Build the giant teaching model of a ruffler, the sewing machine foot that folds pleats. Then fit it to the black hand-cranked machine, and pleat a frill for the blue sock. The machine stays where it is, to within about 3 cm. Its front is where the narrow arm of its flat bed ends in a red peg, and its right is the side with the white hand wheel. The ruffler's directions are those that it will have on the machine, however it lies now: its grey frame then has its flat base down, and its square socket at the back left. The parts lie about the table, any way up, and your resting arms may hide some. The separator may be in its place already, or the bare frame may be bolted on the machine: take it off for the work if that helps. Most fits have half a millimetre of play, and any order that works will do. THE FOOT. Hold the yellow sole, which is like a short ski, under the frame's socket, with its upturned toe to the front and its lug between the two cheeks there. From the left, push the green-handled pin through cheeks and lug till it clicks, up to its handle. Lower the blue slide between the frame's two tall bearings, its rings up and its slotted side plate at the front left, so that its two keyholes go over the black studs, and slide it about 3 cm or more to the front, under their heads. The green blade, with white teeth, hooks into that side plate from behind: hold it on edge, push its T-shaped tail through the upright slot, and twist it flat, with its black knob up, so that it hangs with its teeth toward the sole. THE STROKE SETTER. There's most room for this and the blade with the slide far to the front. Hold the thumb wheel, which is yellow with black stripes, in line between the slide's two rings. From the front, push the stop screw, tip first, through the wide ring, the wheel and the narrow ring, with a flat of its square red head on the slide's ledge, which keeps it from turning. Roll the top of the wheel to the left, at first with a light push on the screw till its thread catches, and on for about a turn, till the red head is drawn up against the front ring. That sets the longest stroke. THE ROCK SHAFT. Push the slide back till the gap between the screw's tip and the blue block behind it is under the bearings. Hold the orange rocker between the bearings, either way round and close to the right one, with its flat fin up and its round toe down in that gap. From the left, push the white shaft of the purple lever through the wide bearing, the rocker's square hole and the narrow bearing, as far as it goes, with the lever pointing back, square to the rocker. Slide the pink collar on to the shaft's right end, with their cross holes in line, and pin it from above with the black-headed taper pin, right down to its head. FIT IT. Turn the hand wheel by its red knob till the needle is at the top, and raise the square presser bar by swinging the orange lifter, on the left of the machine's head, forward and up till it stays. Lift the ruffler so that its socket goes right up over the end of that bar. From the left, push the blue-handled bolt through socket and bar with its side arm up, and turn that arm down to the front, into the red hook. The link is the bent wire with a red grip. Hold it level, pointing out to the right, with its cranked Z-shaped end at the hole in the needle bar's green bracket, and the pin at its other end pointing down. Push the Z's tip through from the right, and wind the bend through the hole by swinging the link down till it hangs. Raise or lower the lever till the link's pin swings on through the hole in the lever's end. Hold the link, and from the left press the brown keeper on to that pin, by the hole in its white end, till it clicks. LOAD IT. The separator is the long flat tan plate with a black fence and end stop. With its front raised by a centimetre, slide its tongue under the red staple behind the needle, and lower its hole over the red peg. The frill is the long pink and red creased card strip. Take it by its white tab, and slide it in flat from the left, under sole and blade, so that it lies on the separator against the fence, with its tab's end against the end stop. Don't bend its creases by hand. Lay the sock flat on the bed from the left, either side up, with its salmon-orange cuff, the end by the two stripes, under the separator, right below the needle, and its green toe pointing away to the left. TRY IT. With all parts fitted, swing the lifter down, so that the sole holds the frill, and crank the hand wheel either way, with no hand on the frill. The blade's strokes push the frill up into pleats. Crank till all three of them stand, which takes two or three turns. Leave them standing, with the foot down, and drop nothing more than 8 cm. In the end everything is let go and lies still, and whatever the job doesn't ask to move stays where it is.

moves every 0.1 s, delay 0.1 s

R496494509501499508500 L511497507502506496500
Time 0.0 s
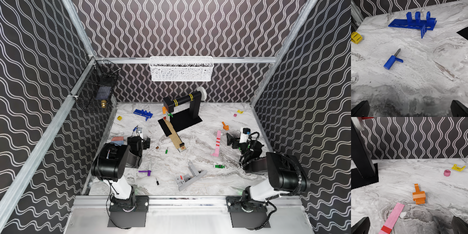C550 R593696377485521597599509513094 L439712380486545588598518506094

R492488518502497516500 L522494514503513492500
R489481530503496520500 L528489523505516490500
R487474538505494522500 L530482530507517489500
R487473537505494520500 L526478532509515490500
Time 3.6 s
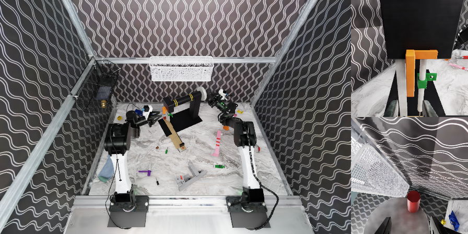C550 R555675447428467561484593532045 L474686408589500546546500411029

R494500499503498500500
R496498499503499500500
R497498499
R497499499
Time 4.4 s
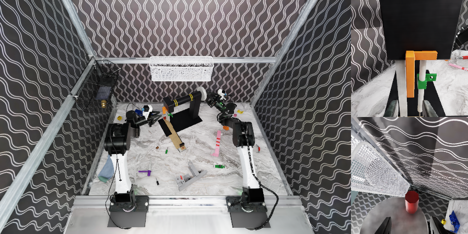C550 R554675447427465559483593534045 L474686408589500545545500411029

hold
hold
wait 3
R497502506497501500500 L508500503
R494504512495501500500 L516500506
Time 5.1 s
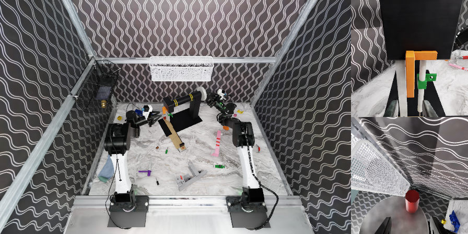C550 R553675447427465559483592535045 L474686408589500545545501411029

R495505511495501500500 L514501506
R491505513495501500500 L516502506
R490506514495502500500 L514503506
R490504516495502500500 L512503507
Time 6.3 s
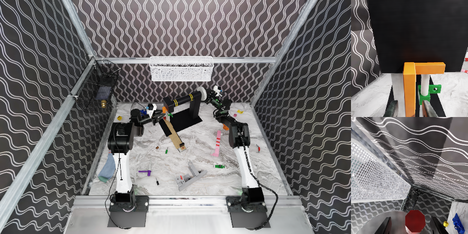C550 R546671451426464556483592535043 L480686411589500545545501411029

R501503505498502500488 L502502500
R502504505497502500488
R501504505497502500488
R501504505498502500488
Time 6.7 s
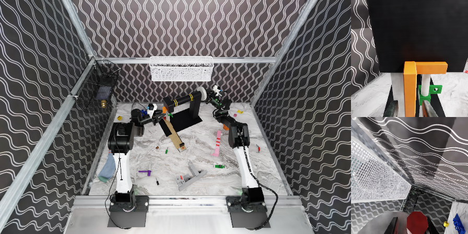C550 R546671451425464556482592536027 L481686412589500546546500411029

R502503504498502500488
R502500503499502501489
R502499503500502501490
R502499503500502501494
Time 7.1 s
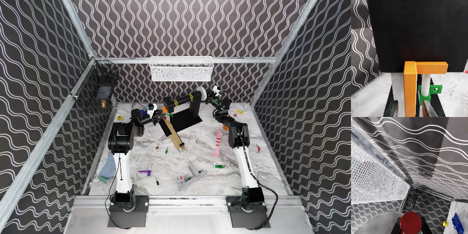C550 R546672452425465557483592534018 L481686412589500546546500411029

R502499502500502501494
R502499502500502501494
R502499502500502501504
R502499502
R502499502
R502499502
R502499502
R502500502
R502500502
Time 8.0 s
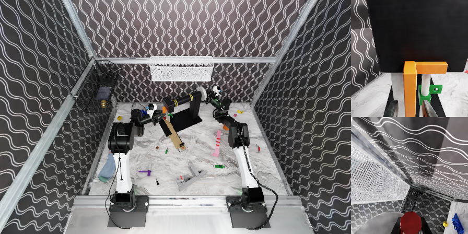C550 R546672452426465557483592534018 L481686412589500546546500411029

R502500502
R502501502
R501501502
R502502501
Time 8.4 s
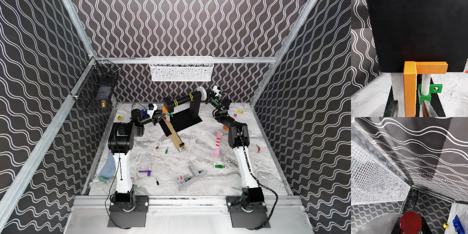C550 R546671452426464558483592535018 L481686412589500546546500411029

R502502501
R501502501
R500501502498500499500 L500500500500501500494
R500500503497500499500 L500500500500501500494
R500493503 L500500500500500500488
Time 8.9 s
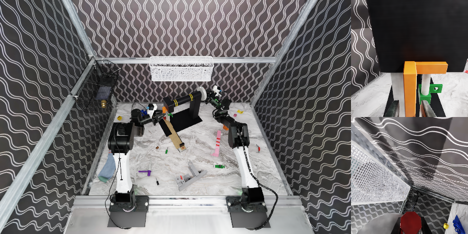C550 R546671452427464558483592535018 L481686412589500546546500411025

R499487503498500499500 L500500501500500500488
R501482501 L500500501500500500490
R504476500499500499500 L500500501500500500493
R505472497 L500500500500500500494
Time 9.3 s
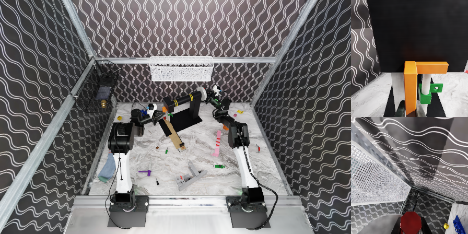C550 R546671452427464558483592535018 L481686412589500546546500411010

R504467494 L500500500500500500495
R506464490500500500500 L500500500500500500495
R508460486 L500500500500500500504
R510458481504499501500
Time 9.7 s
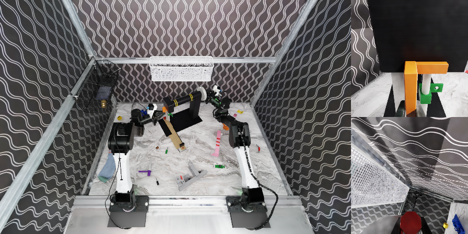C550 R546671452427468560484594531018 L481686412589500546546500411010

R511455478507498501500
R511451477509497502500
R511446476511496502500
R512443475512496503500
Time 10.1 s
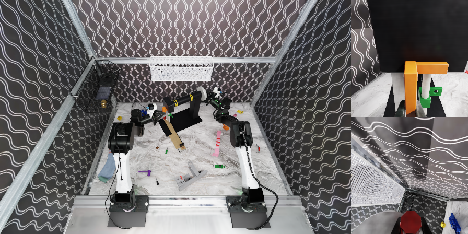C550 R546674451428472563487595527018 L481686412589500546546500411010

R512441473513495503500
R512438473513495503500
R513438473513495503500
R513438474512495503500
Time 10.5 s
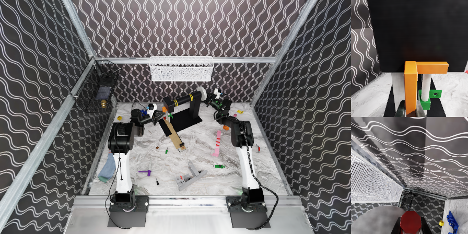C550 R547676449428474564488596524018 L481686412589500546546500411010

R513436475513495503523
R512435477513495504523
R509436478514495503515
R503444477514494501500
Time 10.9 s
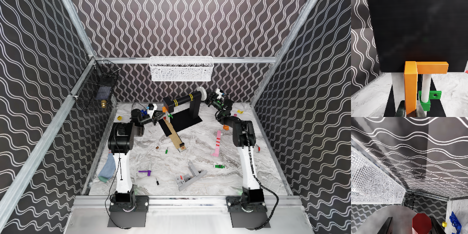C550 R550674449430474566485596522040 L481686412589500546546500411010

R503444477515494500500
R502444477515494500500
R501444478516494499500
R500444479517494499500
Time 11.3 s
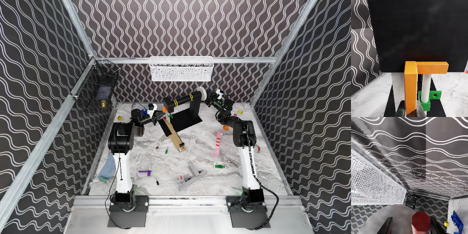C550 R550674448430475566484597520041 L481686412589500546546500411010

R499445480518495499500
R498445481518497499500
R498446483519498500500
R498447484519499500500
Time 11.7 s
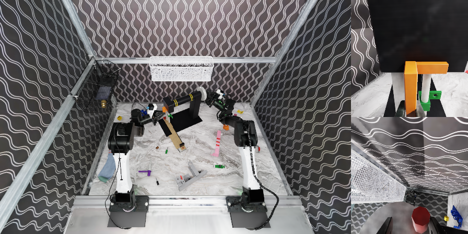C550 R551675447427477565484597516041 L481686412589500546546500411010

R497452486519500500500
R494496497505500500500
R493559517486500499500
R494598535473500499500
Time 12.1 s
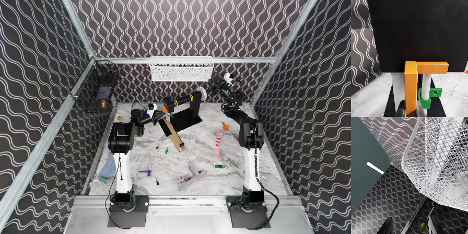C550 R553634435428451548482581556041 L481686412589500546546500411010

R494601537471499499500
R494591534473499499500
R495571527477500499500
R497547518484500499500
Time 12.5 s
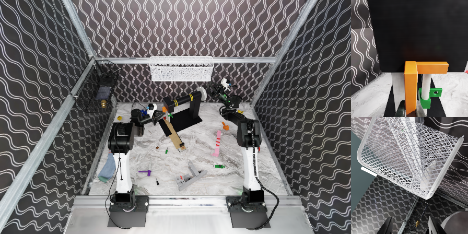C550 R552650440427458554483588545041 L481686412589500546546500411010

R499525511490500500500
R500510506496500500500
R501504503
hold
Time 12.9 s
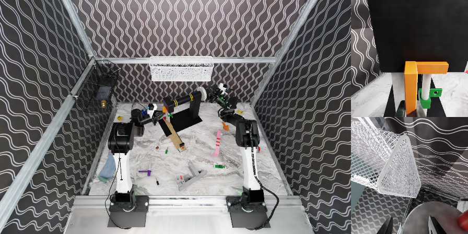C550 R551659443427465558483592534041 L481686412589500546546500411010

R501498501
R501495500
R501494500
R501495499
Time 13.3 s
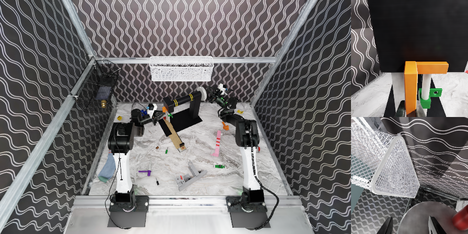C550 R551660444427466559483593533041 L481686412589500546546500411010

R501497499
hold
R501498499
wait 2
L501499499493500496500
L501499498487500493500
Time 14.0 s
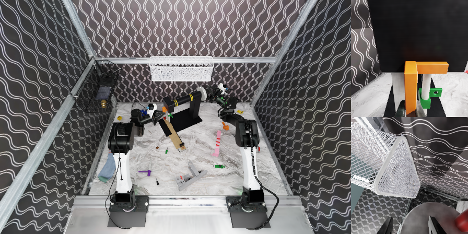C550 R551660444427465559483593534041 L481686412589500546546500411010

L503498496481500490500
L504498494476500487500
L504497492472500486500
L505497491469500485500
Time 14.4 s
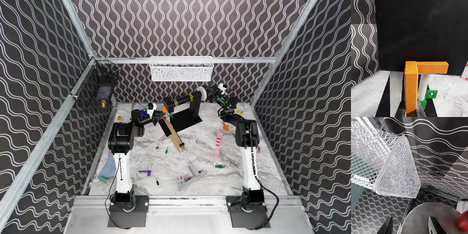C550 R551659444427465558483592534041 L481686411589500545545488411010

L505496491467500484500
L505496491466500484500
L505495491466499484500
L505494492465499484500
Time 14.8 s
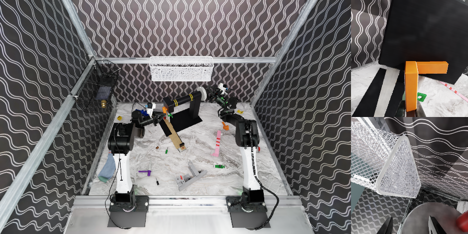C550 R551659443427465558483592535041 L483686408590499544541463416010

L505494492465499484500
L505493493465499484500
L505493493465499484500
L505492494465499484500
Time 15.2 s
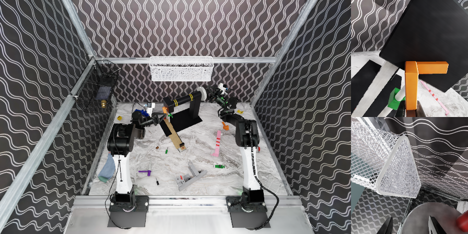C550 R551659443427465558483592534041 L484684406590499544535440428010

L504492494465499484500
L504491495465499484500
L504491496465499485500
L504491496465499485500
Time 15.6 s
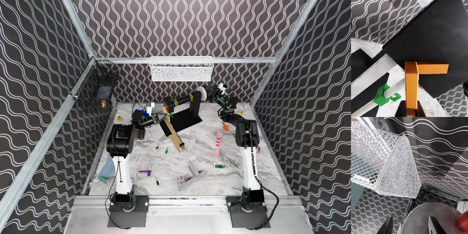C550 R551659443427465558483592534041 L485682404590498544525420445010

L503490497465499485500
L503490497465499485500
L503490498465498485500
L502490499465498485500
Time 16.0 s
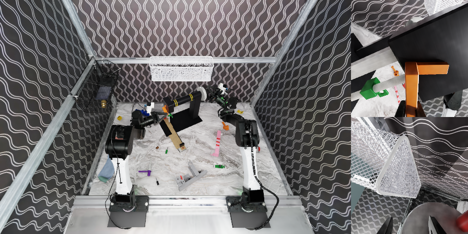C550 R551659443427465558483592534041 L486679403590498543514407467010

L502490500465498485500
L501490500466497485500
L501490501466497485500
L500491502466497485500
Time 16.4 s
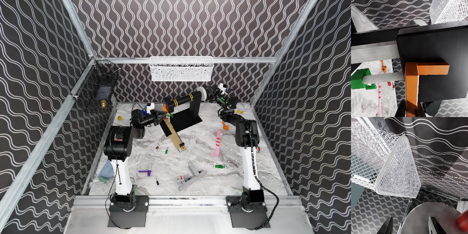C550 R551659443427465558483592534041 L486676402590498543502400491010

L499491503474497489500
L499492503482497492500
L499494503487497495500
L499496503490497497500
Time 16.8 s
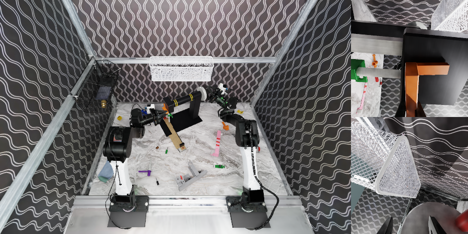C550 R551659443427465558483592534041 L486674402590498543494401509010

L499496503492497498500
L499497503492497498500
L499497503493497498500
L499497503493497498500
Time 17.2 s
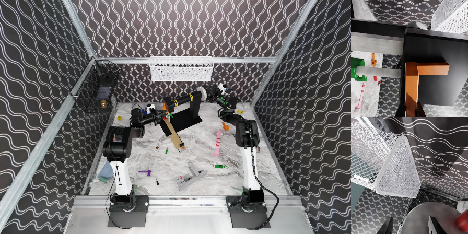C550 R551659443427465558483592534041 L486674402590498544493401511010

L499498503494497499500
L499498503496498499500
L499499502498498499500
L499499502
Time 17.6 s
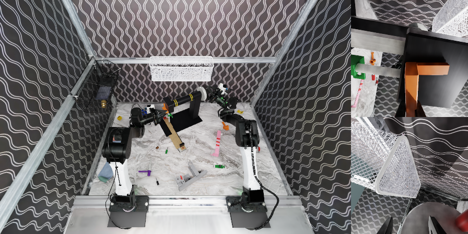C550 R551659443427465558483592534041 L486673402590499544492402516010

L499499502
L499499502
L499499502
L499499502
L499499502
L499500502
L499499502
L499500502
L499500502499499500516
L499500502499499500516
L500499499502500501511
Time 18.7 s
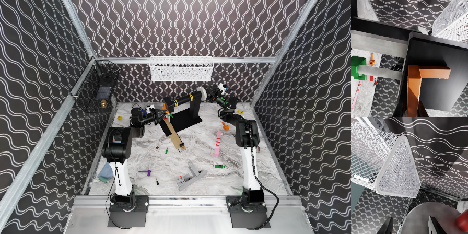C550 R551659443427465558483592534041 L485674404588500548489403520019

L503495493507505502500
L505494491508506502500
L505494491508506502500
L504494492507506502500
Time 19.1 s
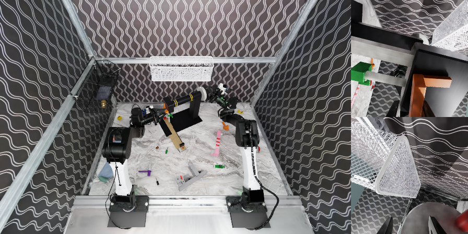C550 R551659443427465558483592534041 L484675405586501551488403522025

L503495493506505502500
L502496495504503501500
L501496497503502500500
L500497499
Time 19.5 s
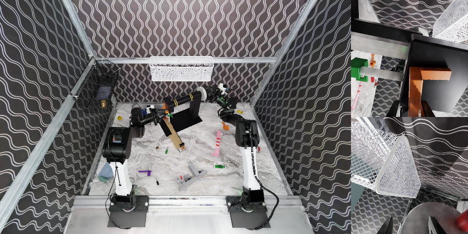C550 R551659443427465558483592534041 L485674403588500547491402518025

hold
hold
hold
L499501501
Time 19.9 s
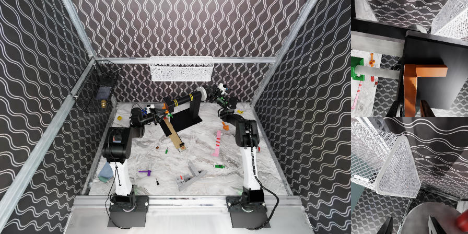C550 R551659443427465558483592534041 L486673403589499546491402516025

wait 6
R502503498502500500500
R504506496503499500500
R507518495503499500500
R510530496
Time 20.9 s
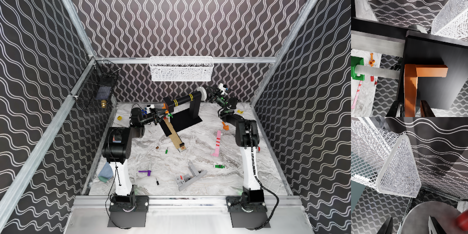C550 R551659443427464558483592536041 L486673403589499546491402517025

R513544498
R513553500
R509551501497499499500
R502544504495499499500
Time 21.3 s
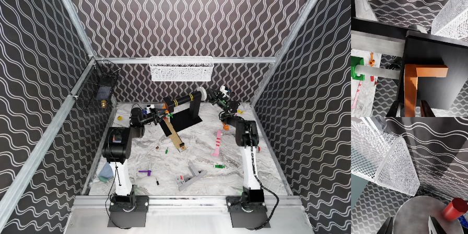C550 R555666442428462557483591538041 L486673403589499546490402517025

R497534506495499499500
R496530508495500499500
R496529510495500499500
R497528511495500499500
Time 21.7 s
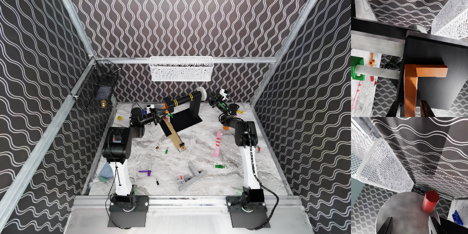C550 R556672443428464559483592535041 L486673403589499546490402517025

R497525510496501499500
R493519508498500499500
R488513508501499499500
R489512507
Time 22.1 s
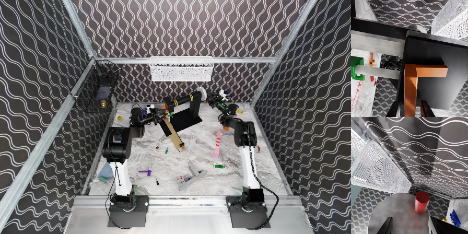C550 R556674445428465559483592534041 L486673403589499546490402517025

R490514505
R494518504
R496519505
R497519505
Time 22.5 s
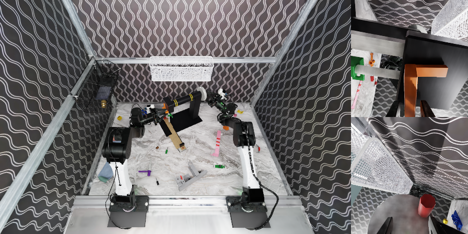C550 R554672445427463557482591536041 L486673403589499546490402517025

R497519505
R497517504
R498511503
R498502501
